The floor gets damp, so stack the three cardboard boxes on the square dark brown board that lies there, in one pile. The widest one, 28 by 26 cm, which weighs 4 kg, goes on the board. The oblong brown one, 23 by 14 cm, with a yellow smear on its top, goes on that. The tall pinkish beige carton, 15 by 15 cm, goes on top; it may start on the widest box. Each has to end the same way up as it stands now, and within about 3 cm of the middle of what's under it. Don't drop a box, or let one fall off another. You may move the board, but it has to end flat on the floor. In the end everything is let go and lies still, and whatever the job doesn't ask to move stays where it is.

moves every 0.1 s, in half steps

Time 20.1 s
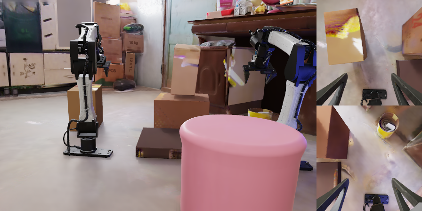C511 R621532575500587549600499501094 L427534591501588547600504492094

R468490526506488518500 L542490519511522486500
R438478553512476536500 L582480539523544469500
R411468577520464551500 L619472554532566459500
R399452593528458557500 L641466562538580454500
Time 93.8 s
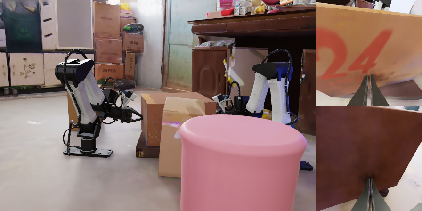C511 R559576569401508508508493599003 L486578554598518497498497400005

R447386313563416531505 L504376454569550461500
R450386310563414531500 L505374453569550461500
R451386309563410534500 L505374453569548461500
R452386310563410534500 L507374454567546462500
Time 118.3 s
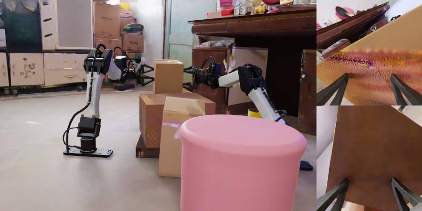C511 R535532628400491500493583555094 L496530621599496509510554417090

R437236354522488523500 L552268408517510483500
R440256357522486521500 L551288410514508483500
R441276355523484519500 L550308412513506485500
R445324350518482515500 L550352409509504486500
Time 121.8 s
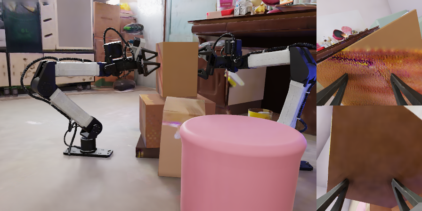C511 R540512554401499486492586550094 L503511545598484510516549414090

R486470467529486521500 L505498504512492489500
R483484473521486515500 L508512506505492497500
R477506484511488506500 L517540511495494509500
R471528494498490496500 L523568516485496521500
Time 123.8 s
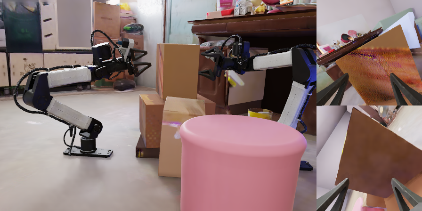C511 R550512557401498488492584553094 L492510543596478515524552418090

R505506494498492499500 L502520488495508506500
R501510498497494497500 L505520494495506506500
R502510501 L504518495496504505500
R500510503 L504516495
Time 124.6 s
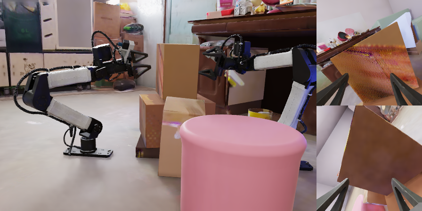C511 R550512556401498485490584553094 L492512542597481513521551416090

R498508506
R496508505
R497504503
hold
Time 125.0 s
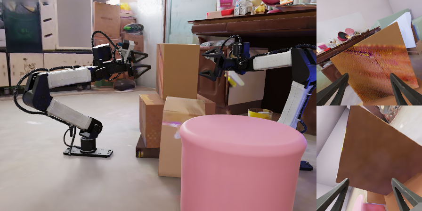C511 R550513557401498485491585552094 L492512542597481513521551416090

hold
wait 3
R506502487501500493500 L501510480
R512506473499498486500 L502518463503502503500
R518506460499496479500 L504526451
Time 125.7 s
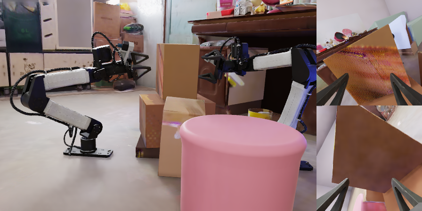C511 R550517556401504485496587549094 L492514536598482508516551415090

R522492448504496477500 L502526460506496505500
R527484436510496475500 L503528471508492506500
R529488431510496472500 L505532481505488509500
R530500423510496466500 L504532483506488508500
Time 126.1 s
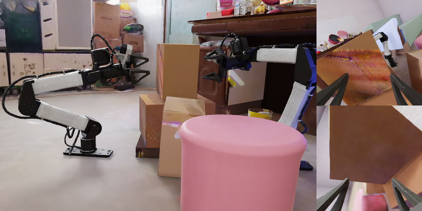C511 R553517550403516483506586551094 L492518527599483502511552415090

R531512419509494461500 L501528483509488508500
R534520409512494451500 L501526486509488508500
R539524400516494443500 L501524486509488508500
R535532392523496438500 L501522486511488506500
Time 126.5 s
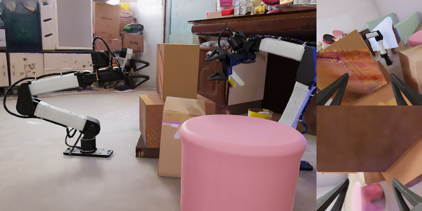C511 R555518537410539480522580556094 L493522520599488499506554416090

R534542393524498437500 L501524486511488506500
R531546403526504444500 L500522487512488505500
R528540419530510455500 L500520487512490505500
R526534434530516467500 L499518489512490505500
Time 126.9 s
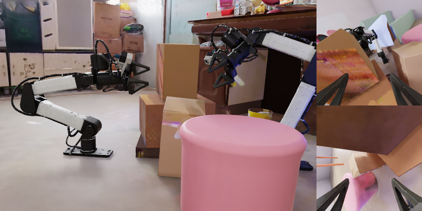C511 R555526518427565479537563569094 L493527514600492496501557418090

R522532443528520476500 L500518487512490505500
R519542446523520488500 L500518482513490503500
R513552446521520497500 L500520482513490503500
R505556450517518514500 L501522483513488503500
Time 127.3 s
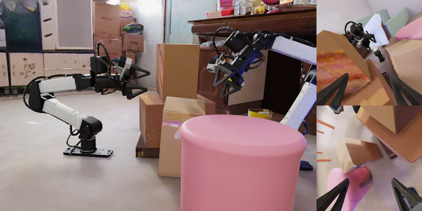C511 R559536502436576485541549577094 L492531507600496492496561421090

R494546454511516530500 L504524485513488503500
R484538463506514544500 L505526481513488503500
R471526466498510553500 L508528478515488504500
R457522467494508557500 L507526472514488501500
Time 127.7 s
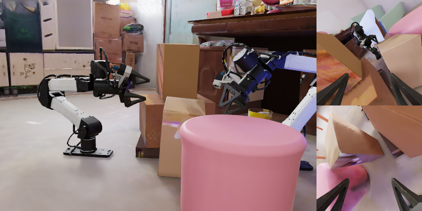C511 R562551493430571488534548581094 L492539500599503490491566425090

R448520465490506559500 L507524470513486500500
R440510466488504558500 L507528464513484500500
R437502469487504557500 L508532460511484499500
R436486473485506555500 L511540462510480498500
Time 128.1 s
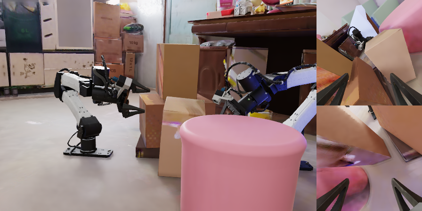C511 R558565488421560485524553581094 L492549490599510490486572432090

R442480476485506553500 L514546465507478498500
R447472479485506550500 L517544473500478497500
R451474480486504545500 L522542479493478496500
R456476481488504539500 L523534488484480494500
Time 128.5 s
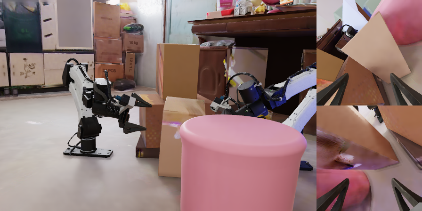C511 R553571485414548482516557580094 L494563484599517498485578440090

R460476482488504537500 L525528489479482493500
R464472483488504534500 L522520489478486492500
R467474486489504532500 L522516489478486492500
R469474487489504532500 L520514491478486492500
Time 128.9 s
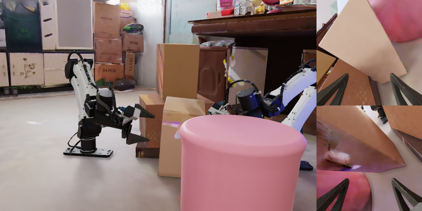C511 R550575482411541481511560580094 L497572482598519501486577438090

R472476487490504531500 L521516494479488493500
R478468492491504526500 L514502499481490492500
R481456495491504524500 L510488503484490492500
R486452499492504522500 L509480505485492490500
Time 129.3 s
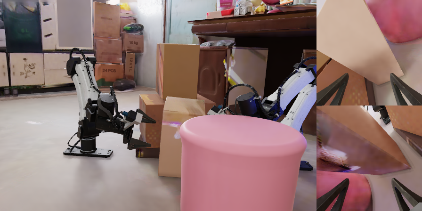C511 R548576481409537480507561579094 L498575480598520502486574434090

R488460498493504518500 L509482505489492491500
R490466500493504515500 L508484506491492492500
R492468501494504513500 L506488508494492495500
R494474501495504512500 L505490507495492496500
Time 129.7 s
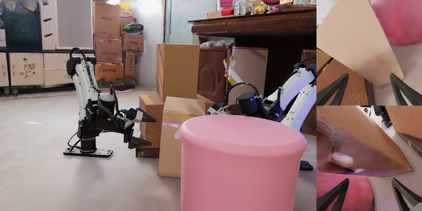C511 R547573481407532480505562578094 L499574480598517503489572432090

R496480499495502509500 L503492505497494497500
R498488499496502505500 L503494503
R500494500 L503494500
L501494498
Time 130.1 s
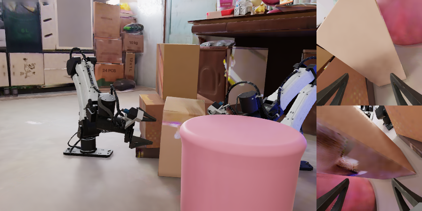C511 R546571481406529481504563577094 L499573481598517505491572431090

L503496497
L501496496
L501496496
L501496496
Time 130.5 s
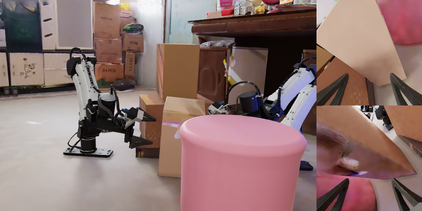C511 R547571481406529481504564577094 L499573481598517505491572431090

L501496496
L501496496
L501498498
L500502500
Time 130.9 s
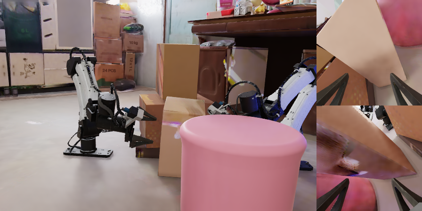C511 R547571481406529481504564577094 L499572481599516505492571430090

L500504500
hold
hold
hold
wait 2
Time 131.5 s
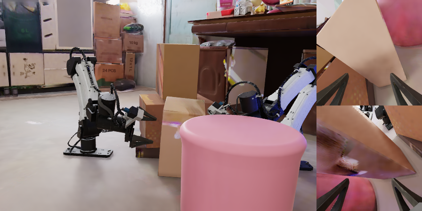C511 R547571481406530481504564577094 L499573481599516505492571430090

hold
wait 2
R490498500 L513502497
R482498500500502500500 L524502496502498501500
R476496501 L528498495
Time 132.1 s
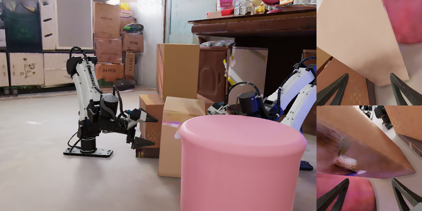C511 R547573481407532481506563578094 L501575482598518508492573432090

R473488498499504502500 L524486486497500497500
R472468503498504509500 L517476486492502494500
R471454504496506515500 L513476485494502492500
R466432516494512523500 L513466485488504490500
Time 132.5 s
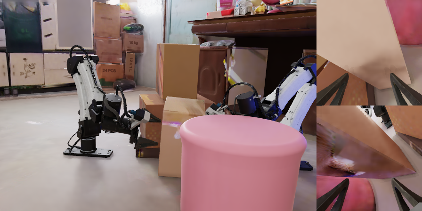C511 R545573481407532482506563578094 L504574481598518509493572431090

R458410525492518532500 L514454483485504487500
R457386524490518541500 L516438484478502482500
R459370521486516545500 L516424484475502477500
R464342525486516548500 L512394489475504474500
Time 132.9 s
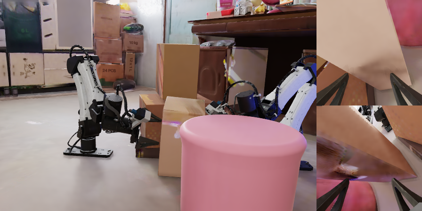C511 R544570481406529484506563577094 L504574481598518509493572431090

R466314526486518548500 L508366491473508470500
R472294531486520548500 L504338495474512468500
R475284536489522548500 L502324501477512468500
R482286537491526545500 L501320508483510470500
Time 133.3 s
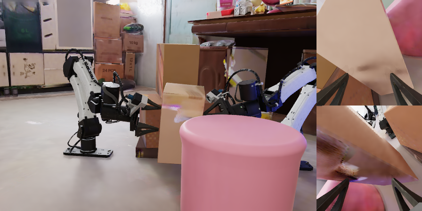C511 R543556482403521485503566575094 L504559481599510502495568427090

R486294535492528540500 L500324513488510474500
R490298531495530537500 L499318514492510475500
R494300526496530536500 L497314516496512476500
R491308521497532532500 L497310516498512475500
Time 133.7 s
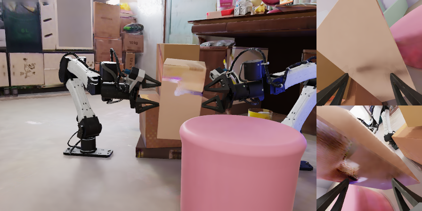C511 R543534482401512493503567575094 L504536482600503496495567426090

R488320518501532527500 L496310517499512476500
R483330512504532524500 L500320513504512477500
R478342508506530521500 L505332509507510479500
R476346506509528520500 L515342507508510481500
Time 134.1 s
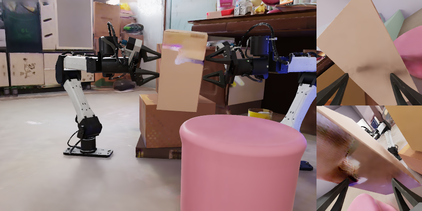C511 R543509482400502505505566575094 L503511482599495487494568427090

R478346505509526520500 L522346505508508481500
R475350502510524519500 L527354505510508482500
R468358497513522516500 L532364503510508485500
R462376492514520511500 L537380502510506488500
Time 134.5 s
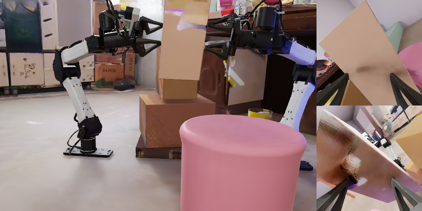C511 R544483483402490516506565575094 L504485483597485479495568427090

R457392483516516508500 L544398497512504492500
R452412476517514504500 L551418495514502496500
R446426468520510501500 L556434492516500500500
R440442466523508498500 L562450491516498506500
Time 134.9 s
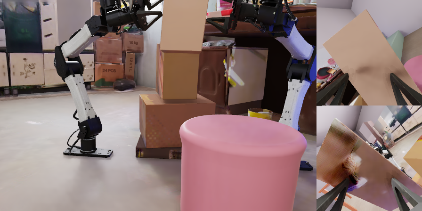C511 R545461484405481525507566575094 L504462484593477473496567426090

R434454461522506495500 L569464489516496508500
R428470461525504492500 L575480494517494511500
R423482462526502488500 L582494498517492514500
R422514459526498485500 L581526497516490518500
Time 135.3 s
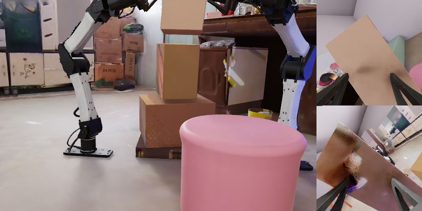C511 R546446485408474531506566575094 L504447485591472470497568427090

R422540456525496482500 L580552494516486521500
R422560451525494479500 L580572491516486524500
R420560449523492478500 L580572488515486523500
R422558451522492479500 L580570488513486521500
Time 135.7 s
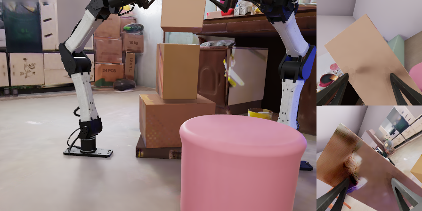C511 R545445485408474531507565576094 L504446485591473469496569428090

R422556451521492481500 L581568487513486519500
R422556451521492481500 L581566487513486519500
R422556451522492482500 L581566487513486519500
R422546475521490484500 L585558513510486519500
R422538497521488487500 L587550539509484520500
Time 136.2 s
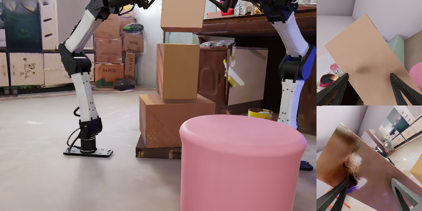C511 R545445487409474531508564576094 L504446487591474469496570428090

R420544530520486488500 L587552574506482521500
R420556546517484488500 L585558591502482520500
R411576545516478484500 L583564597499486520500
R400582539512472482500 L573564597496490520500
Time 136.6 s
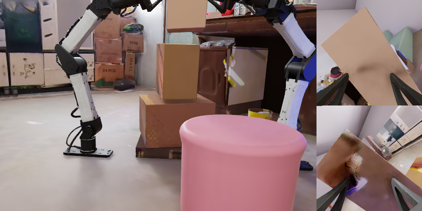C511 R549443506413469538510564576094 L507447505595475481504570429090

R387582533510466482500 L561552592493498518500
R382584532507460482500 L557546591493500515500
R380586538505458481500 L553542599491500514500
R379584545503454481500 L553536606490500512500
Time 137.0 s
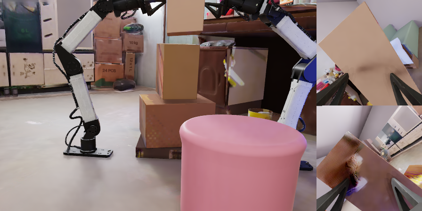C511 R548445523415466540510564576094 L507449522597479487506569428090

R373584556500452482500 L546526614488500511500
R370584566497450482500 L544518619489500507500
R374578567497450485500 L537512612491500505500
R376574561497446485500 L531508604492500504500
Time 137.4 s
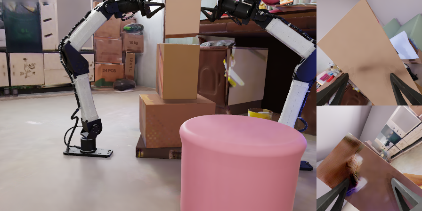C511 R547446542416464540507566575094 L506450539598482494508568427090

R383580544498444483500 L531518588492500504500
R391586532498444480500 L530528580493498505500
R407590506500448482500 L527540556495500503500
R421592489501452483500 L521546541497498503500
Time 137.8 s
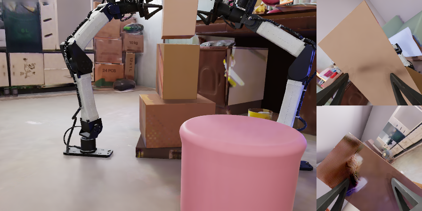C511 R545449552414462534501566575094 L503451547598483497509568427090

R424584476501456483500 L525540529
R419572472501458483500 L528526523
R422562475501464483500 L532516524
R424560479501466483500 L534518528
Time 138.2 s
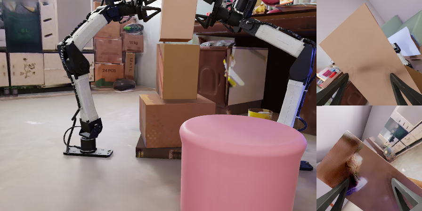C511 R544452552412463530497566575094 L502453546598483495508568427090

R424562482501468483500 L536518532
R424562482501470483500 L536520532
R426562483501470483500 L534520534
R426562483500470482500 L536522535496496502500
